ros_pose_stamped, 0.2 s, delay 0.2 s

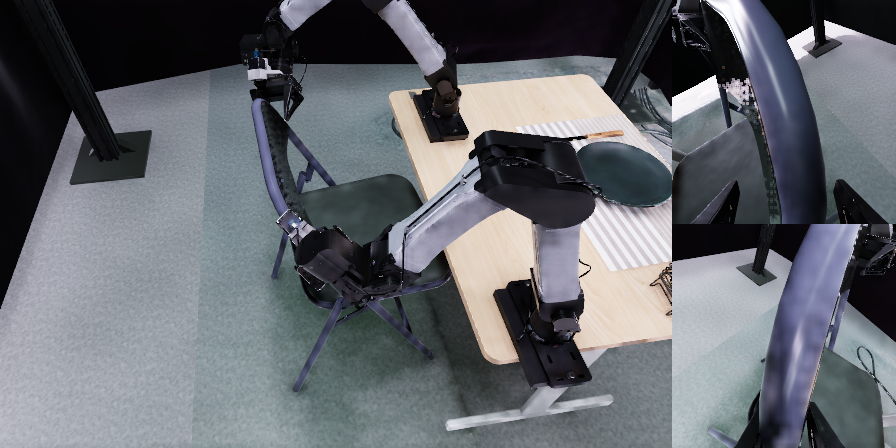R -396 -100 74, -35 83 -44, 77 52 37, 29. L -437 279 78, -22 -88 -43, -88 37 -31, 69. Camera -414 -631 761, 9 63 -77, 99 -14 0
right_pose: {position: {x: -0.3961, y: -0.1001, z: 0.0741}, orientation: {x: -0.310, y: -0.789, z: -0.379, w: 0.371}}
right_gripper: {position: 0.0294}
left_pose: {position: {x: -0.4372, y: 0.2786, z: 0.0779}, orientation: {x: 0.397, y: -0.746, z: 0.396, w: 0.358}}
left_gripper: {position: 0.0692}

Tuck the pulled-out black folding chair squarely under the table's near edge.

right_pose: {position: {x: -0.3988, y: -0.1039, z: 0.0701}, orientation: {x: -0.303, y: -0.796, z: -0.368, w: 0.373}}
right_gripper: {position: 0.0000}
left_pose: {position: {x: -0.4351, y: 0.2820, z: 0.0743}, orientation: {x: 0.386, y: -0.760, z: 0.397, w: 0.339}}
left_gripper: {position: 0.0700}
